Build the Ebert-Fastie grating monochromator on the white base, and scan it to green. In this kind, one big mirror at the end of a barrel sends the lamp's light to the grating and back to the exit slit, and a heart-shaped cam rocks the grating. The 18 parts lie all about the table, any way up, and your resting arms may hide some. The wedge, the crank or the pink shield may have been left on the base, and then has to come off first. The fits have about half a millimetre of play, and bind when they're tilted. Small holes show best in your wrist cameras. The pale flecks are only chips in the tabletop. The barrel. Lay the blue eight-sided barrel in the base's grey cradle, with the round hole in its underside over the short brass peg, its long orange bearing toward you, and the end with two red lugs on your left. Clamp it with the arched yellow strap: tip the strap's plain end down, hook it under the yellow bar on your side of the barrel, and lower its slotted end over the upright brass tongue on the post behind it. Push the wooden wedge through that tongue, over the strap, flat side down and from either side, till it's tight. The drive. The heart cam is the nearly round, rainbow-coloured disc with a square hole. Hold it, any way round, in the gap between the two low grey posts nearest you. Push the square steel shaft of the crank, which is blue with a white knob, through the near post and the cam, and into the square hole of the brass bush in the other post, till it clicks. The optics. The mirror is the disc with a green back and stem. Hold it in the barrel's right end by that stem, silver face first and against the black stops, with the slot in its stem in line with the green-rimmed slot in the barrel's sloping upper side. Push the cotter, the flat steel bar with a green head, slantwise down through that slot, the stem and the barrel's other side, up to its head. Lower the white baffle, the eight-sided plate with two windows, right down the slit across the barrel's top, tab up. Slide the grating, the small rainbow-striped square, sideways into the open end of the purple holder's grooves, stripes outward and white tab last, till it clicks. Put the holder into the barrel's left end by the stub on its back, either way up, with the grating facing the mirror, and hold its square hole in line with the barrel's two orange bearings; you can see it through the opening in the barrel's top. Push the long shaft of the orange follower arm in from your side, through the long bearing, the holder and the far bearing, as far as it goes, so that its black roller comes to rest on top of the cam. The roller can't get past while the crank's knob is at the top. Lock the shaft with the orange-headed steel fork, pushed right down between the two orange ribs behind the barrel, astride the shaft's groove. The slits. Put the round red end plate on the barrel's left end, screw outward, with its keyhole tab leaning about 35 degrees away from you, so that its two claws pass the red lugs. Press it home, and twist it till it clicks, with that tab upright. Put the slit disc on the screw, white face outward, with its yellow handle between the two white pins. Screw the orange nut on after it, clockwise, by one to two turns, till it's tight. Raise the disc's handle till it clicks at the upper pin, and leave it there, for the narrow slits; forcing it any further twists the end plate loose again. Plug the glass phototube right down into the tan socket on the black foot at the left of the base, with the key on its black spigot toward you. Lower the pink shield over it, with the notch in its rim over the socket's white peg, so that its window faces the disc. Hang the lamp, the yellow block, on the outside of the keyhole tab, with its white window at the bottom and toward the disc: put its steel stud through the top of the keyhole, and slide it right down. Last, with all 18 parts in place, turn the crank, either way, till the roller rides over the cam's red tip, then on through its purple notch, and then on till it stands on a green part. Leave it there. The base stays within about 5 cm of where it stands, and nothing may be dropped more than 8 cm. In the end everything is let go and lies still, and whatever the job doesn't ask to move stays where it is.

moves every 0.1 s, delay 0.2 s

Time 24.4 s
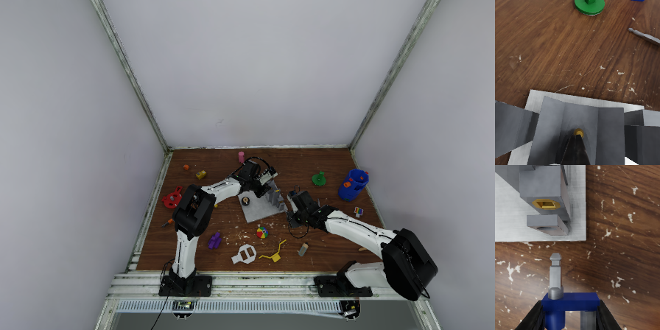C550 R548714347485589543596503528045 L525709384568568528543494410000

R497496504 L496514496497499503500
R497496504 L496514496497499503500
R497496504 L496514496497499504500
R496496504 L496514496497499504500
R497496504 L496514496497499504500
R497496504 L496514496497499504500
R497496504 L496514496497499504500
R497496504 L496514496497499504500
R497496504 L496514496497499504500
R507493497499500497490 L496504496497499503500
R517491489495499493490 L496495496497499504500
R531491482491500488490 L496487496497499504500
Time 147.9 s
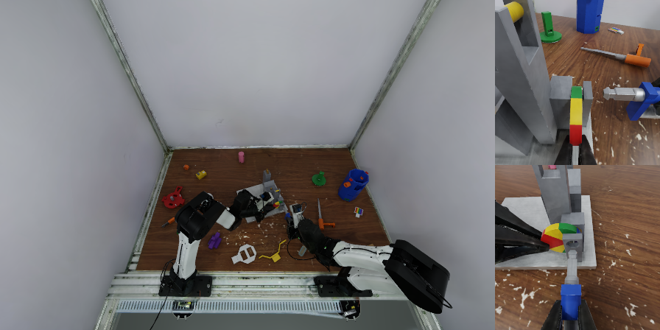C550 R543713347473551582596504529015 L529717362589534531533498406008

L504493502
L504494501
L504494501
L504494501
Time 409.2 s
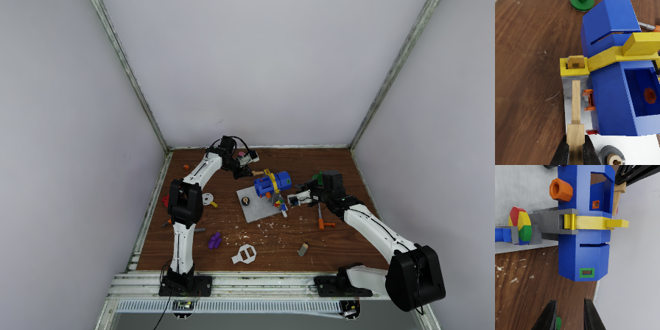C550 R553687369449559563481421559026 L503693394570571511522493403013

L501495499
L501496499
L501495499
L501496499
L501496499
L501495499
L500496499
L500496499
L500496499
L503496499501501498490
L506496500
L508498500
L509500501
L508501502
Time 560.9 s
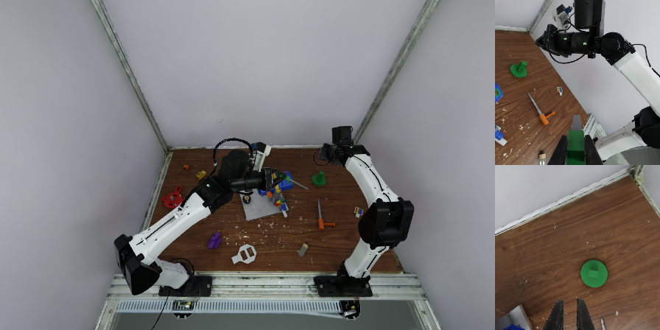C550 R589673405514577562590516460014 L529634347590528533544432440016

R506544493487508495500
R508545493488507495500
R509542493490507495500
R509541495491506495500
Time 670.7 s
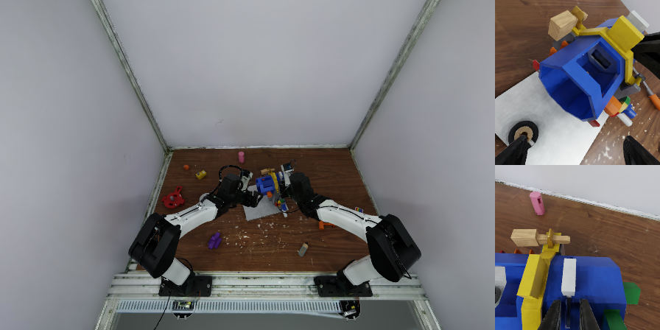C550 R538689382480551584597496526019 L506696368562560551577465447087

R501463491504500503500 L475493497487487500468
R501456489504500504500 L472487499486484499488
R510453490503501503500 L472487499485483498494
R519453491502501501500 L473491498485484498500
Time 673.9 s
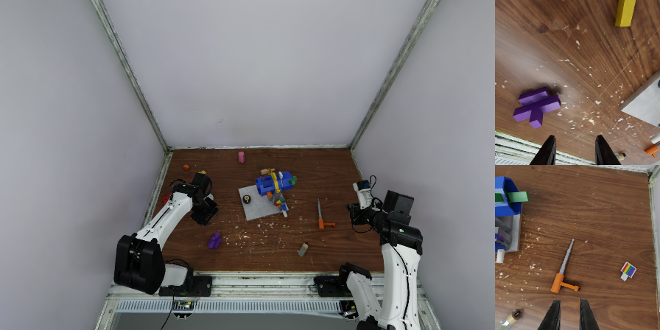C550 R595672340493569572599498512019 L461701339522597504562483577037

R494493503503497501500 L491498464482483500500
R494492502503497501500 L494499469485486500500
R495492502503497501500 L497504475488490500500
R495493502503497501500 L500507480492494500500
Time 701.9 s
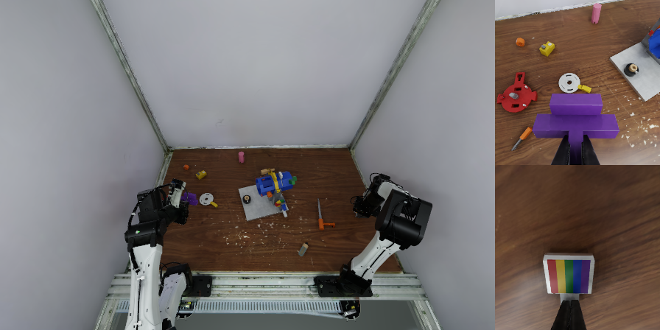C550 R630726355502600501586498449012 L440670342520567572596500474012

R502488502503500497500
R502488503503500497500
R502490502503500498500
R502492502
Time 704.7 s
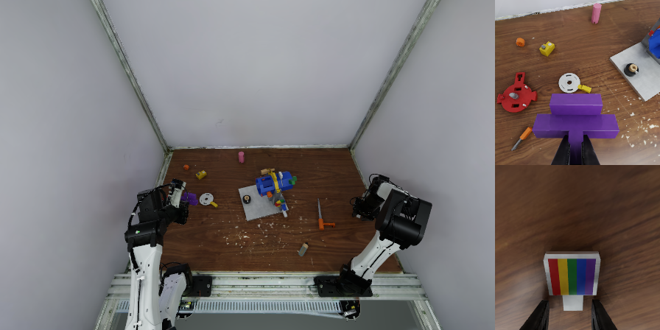C550 R629727353502600499586498450040 L440670342520567572596500474012

R500460503
R498462500
R497464498
R497465497
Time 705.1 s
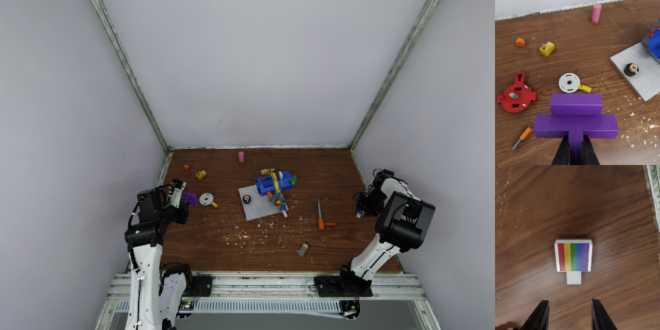C550 R630717355503600500586498450040 L440670342520567572596500474012

R498474497
R499483496499501501500
R499495497
R499501499
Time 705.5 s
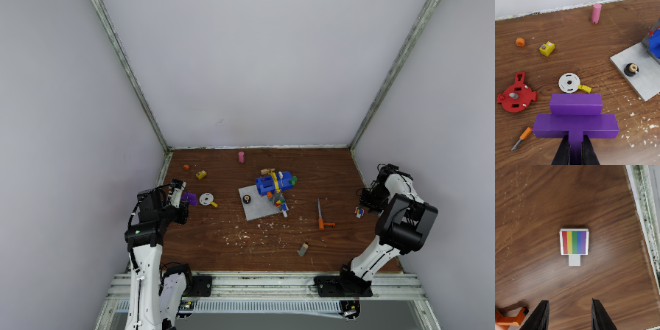C550 R630710354502600500586498450040 L440670342520567572596500474012

R500504502
R500507502
R500508502
R501509502
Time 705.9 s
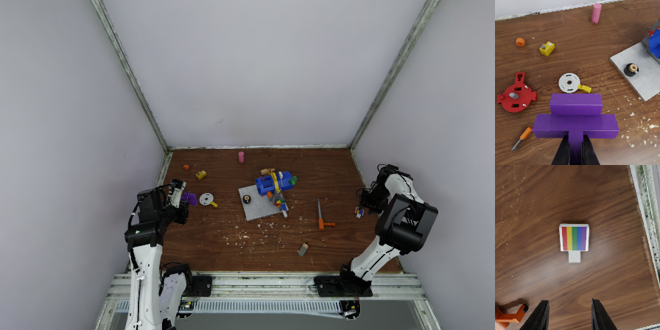C550 R630710354502600499586498450040 L440670342520567572596500474012

R501509502
R501507503
R501505503
R501504503
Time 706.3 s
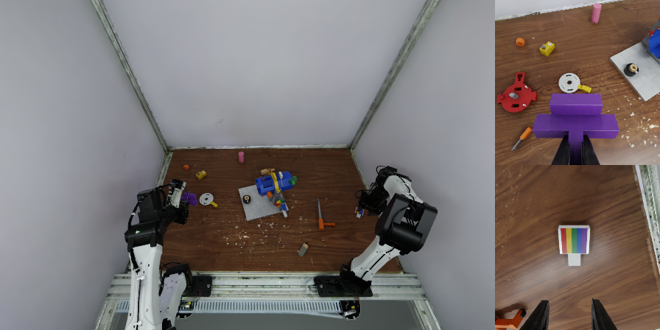C550 R629712353502600499586498450040 L440670342520567572596500474012

R501504502
R500504501
R500503501
R500503501
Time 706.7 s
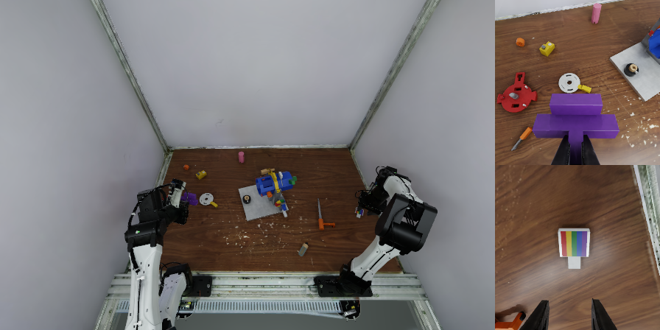C550 R630713354503600500586498450040 L440670342520567572596500474012

R500503501
R500503501
R500503501
R500503501
R500503501
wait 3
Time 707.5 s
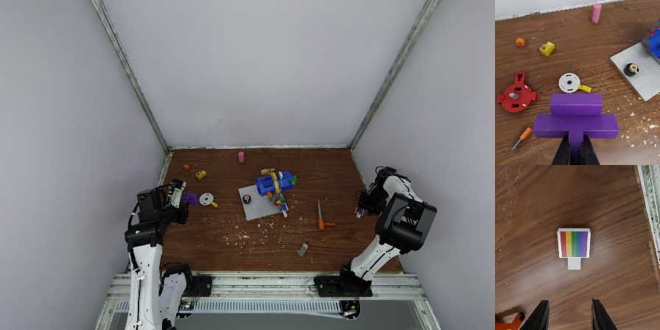C550 R630714354502600499586498450040 L440670342520567572596500474012

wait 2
R501507501501499500500
R501516501
R501523500
R500525499499498501500
R501520500
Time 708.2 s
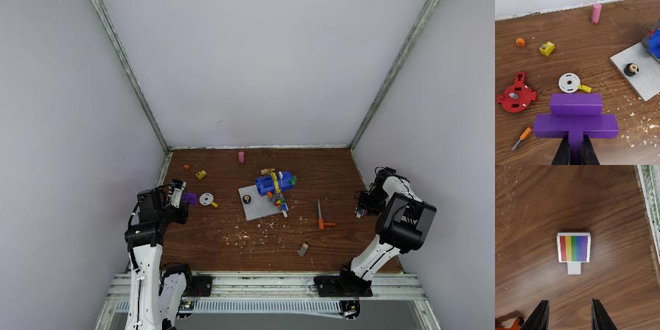C550 R630716354502600500586498450040 L440670342520567572596500474012

R502515501
R501512500
R501512499
R500512498
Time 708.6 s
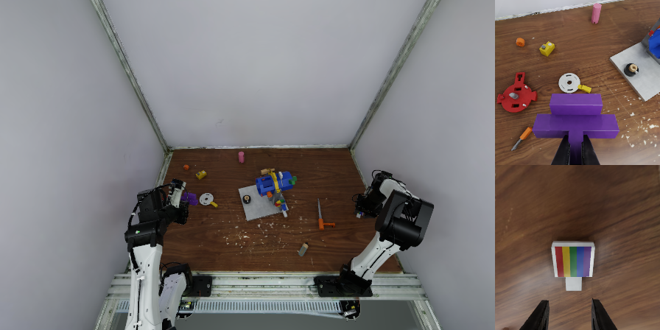C550 R630722354502600499586498450040 L440670342520567572596500474012

R500511498
R500511498
R500511498
R499510497
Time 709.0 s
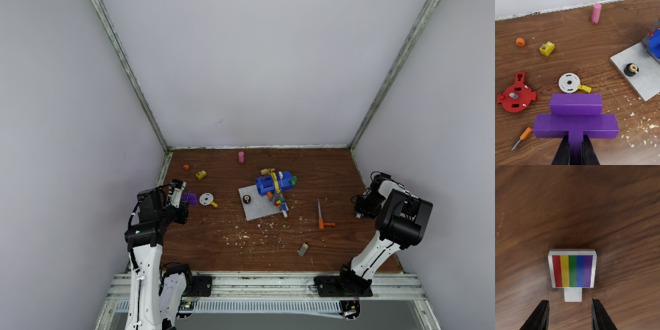C550 R630725355502600499587498450040 L440670342520567572596500474012

R499507497
R499504497
R499503497
R499503496
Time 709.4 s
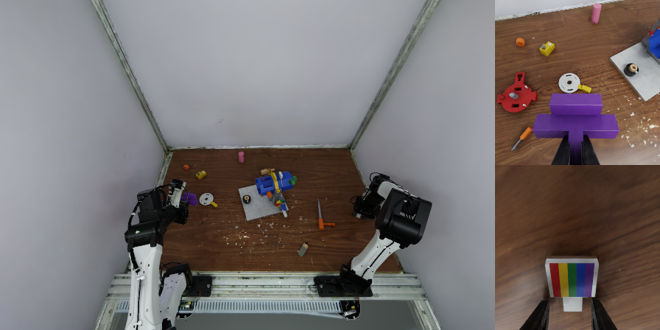C550 R630727355502600499587498450040 L440670342520567572596500474012

R499503496
R499503496
R498503496
R498503496
R498502497
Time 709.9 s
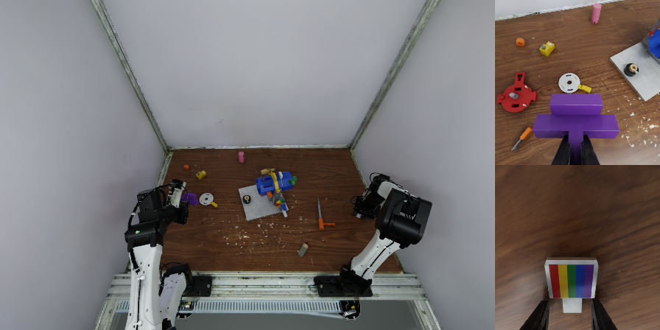C550 R630727355502600500587498450040 L440670342520567572596500474012

R498502497
R499502497
R499502497
R499502498
R499502498
R499502498
R499501498
R499501498
R499501498
R499501498
R499501498
R498501498
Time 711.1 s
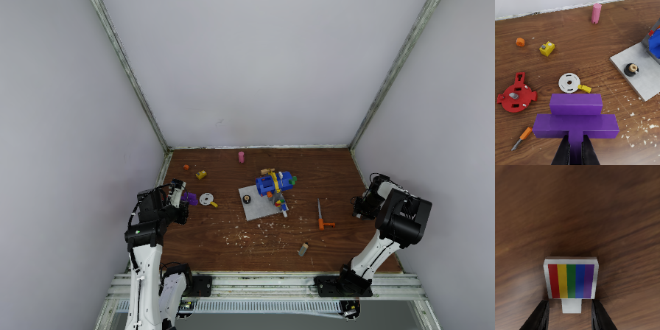C550 R630727354502600499587498451040 L440670342520567572596500474012

R498501498
hold
hold
R499500499500499500467
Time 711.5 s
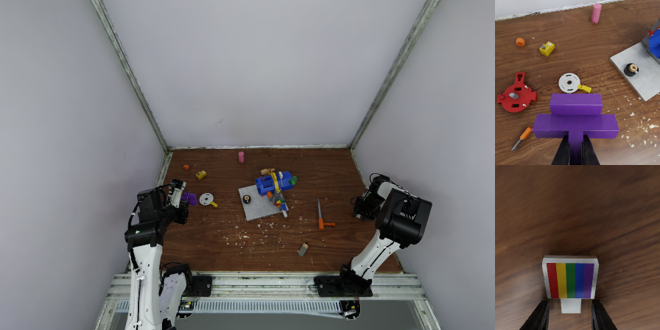C550 R630727354502600499587498451040 L440670342520567572596500474012

R499500499500499500467
R498500500501500500484
R498500500501500501492
R498500500501500501492
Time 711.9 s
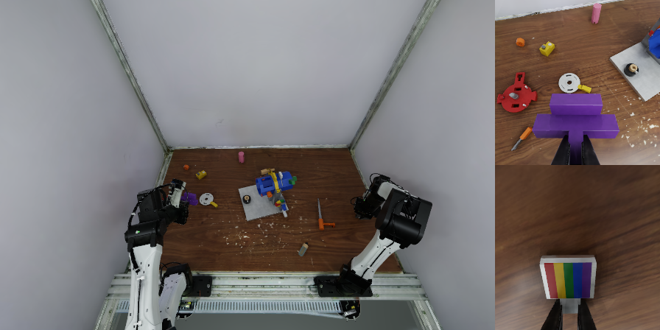C550 R631727354503600499587497451015 L440670342520567572596500474012

R498500500501500501492
R498500500
R497500500
R498500500
R498500500
R498500500
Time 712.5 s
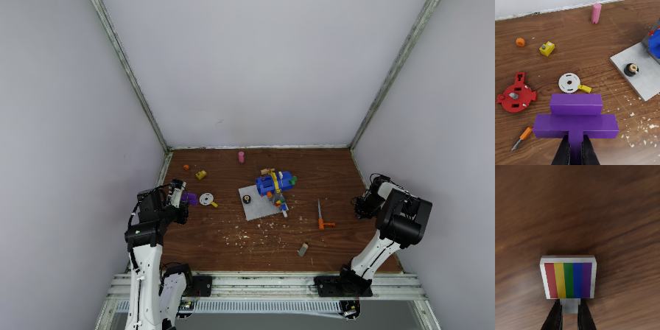C550 R631727354502600499587497451015 L440670342520567572596500474012

R498500500
R498500500
R498500500
R498500500
R498500500
R498500500
R498500500
R498500500
R498495500 L505485501504502501490
R498489500 L509471502508504501490
R499484500 L512457504512506502490
R500483500 L510465502510505501490
R503478501 L513466500510506501490
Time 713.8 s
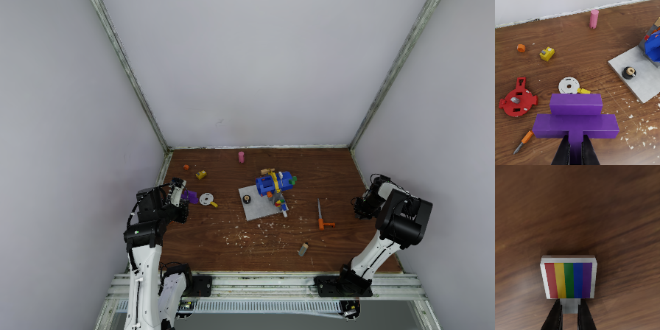C550 R630727354501600500587499451015 L441666343521564574596502471012

R505474503501500497490 L516466499510507500490
R508469505502500496490 L520458499513509500490
R509471507503500495490 L515464499511507500490
R506464517506498495490 L521457496514509498490
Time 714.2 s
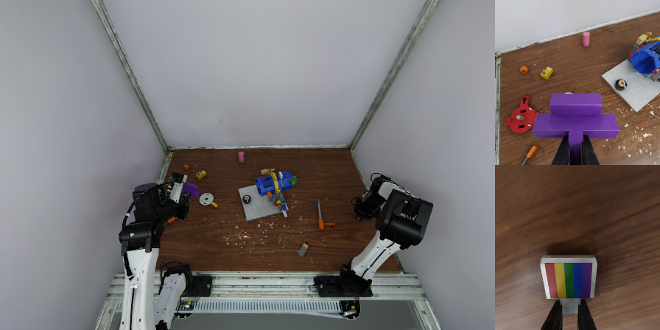C550 R628725352498600497587501451015 L445655343525556579594507466012

R503458527509496495490 L527447493517512498490
R497448543516492494490 L535435486520516496490
R491442555521488494490 L537428481521517494490
R484441559524486495490 L537433475519519492490
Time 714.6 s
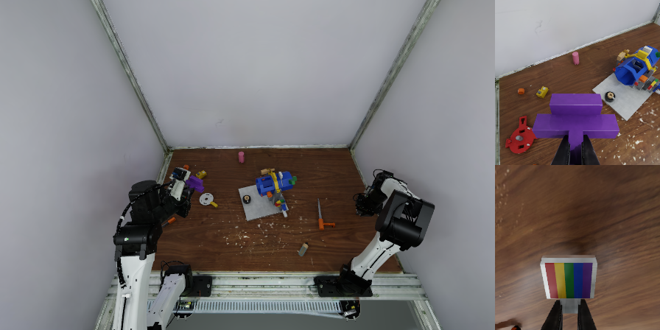C550 R629719356499600501588502452015 L452643342534546582589512456012

R481442560525485496490 L537439471516520492490
R478443558525485496490 L535449467512521491490
R476442558526484496490 L535454464509523491490
R477443553526485496490 L529468469504520492490
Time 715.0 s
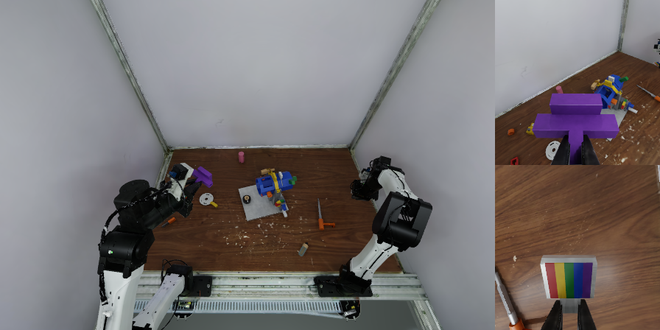C550 R622706371498598520593509466015 L464623334554527580579516441012

R478444548525487496490 L525479474500518493490
R481446542524488496490 L521489479497516494490
R480445541523489496490 L518497484494514496490
R479444540524489496490 L517500485492513497490
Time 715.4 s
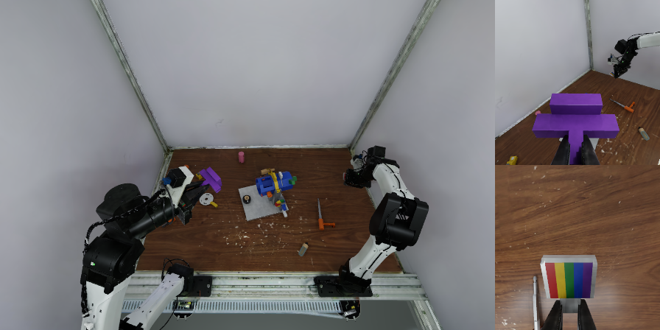C550 R614697384493593536597515482015 L472611324572517568566516426012

R479443540524489496490 L516502485492512497490
R477442537524488496490 L514504486491511497490
R475439536525488496490 L512506487491510498490
R475440533525488496490 L511507489490509498490
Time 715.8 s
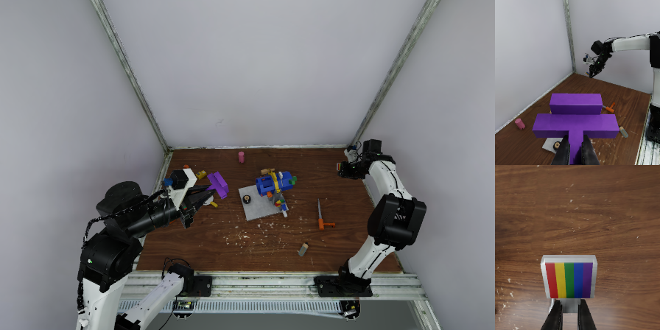C550 R607689392487587548598517495015 L477610319581517557556511418012

R473438532525488497490 L512509489489510499490
R472435531526488497490 L512511489488510499490
R473435531526489497490 L511511489488510499490
R470434528526488497490 L511513489487510499490
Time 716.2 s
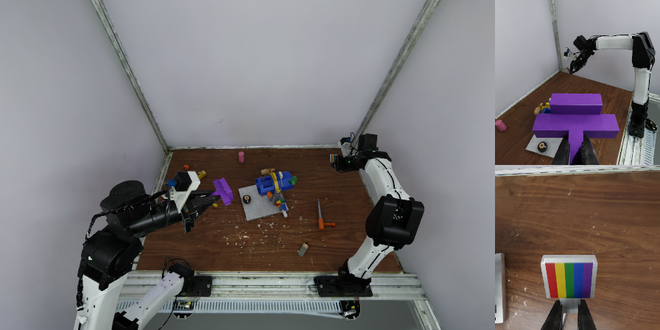C550 R598681399481580557598517510015 L480612315586520548548504412012

R469433525526488497490 L512515489486510499490
R470433523526488498490 L512516489485510499490
R469432521526488498490 L512520490483510500490
R468431519527488498490 L512524492482510501490
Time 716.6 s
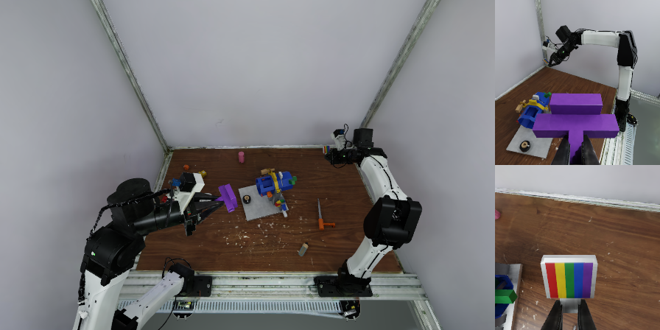C550 R589672405473571565596515524015 L483614312590522537539495408012

R468431518526488498490 L512526493481509501490
R466430515527488499490 L512528493480509501490
R466428513527488499490 L512529492480509501490
R468433511526488499490 L511527492481508501490
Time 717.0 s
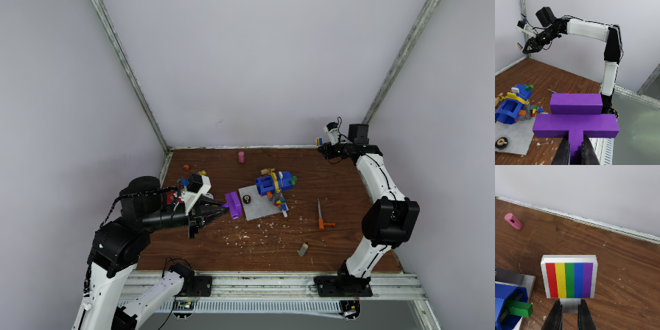C550 R579663408463561570592512538015 L486619309593526526531482407012

R466431508527488499490 L511527492482508501490
R465430507527488499490 L510526493483507501490
R467433506526489500490 L509524494484506501490
R466431503527488500490 L509523494486505501490
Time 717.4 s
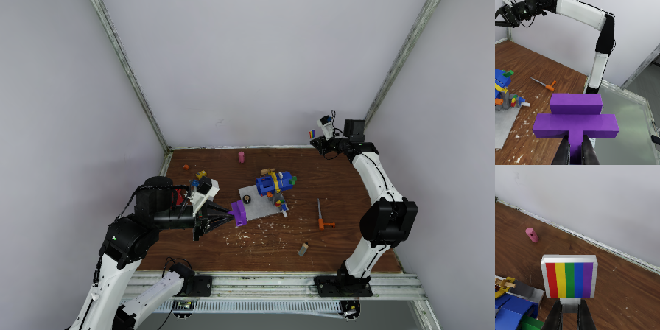C550 R569654411454551573586506550015 L489626307594531515525467409012

R465432501528488500490 L510524494487505501490
R468436500526489500490 L510522494489504500490
R466434498527488501490 L510520495492504499490
R465432496528488501490 L511518495494503498490
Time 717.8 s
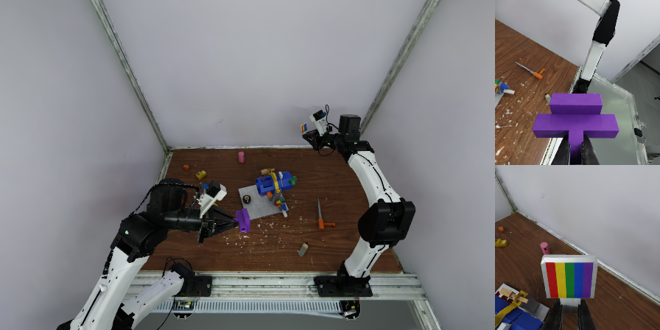C550 R559645411444540573579499562015 L491633306594534506522455413012

R468437496526489501490 L510516496496503498490
R466439493526488501490 L508510498498501498490
R466440491527488501490 L504503502
R471446492524490501490 L502500503
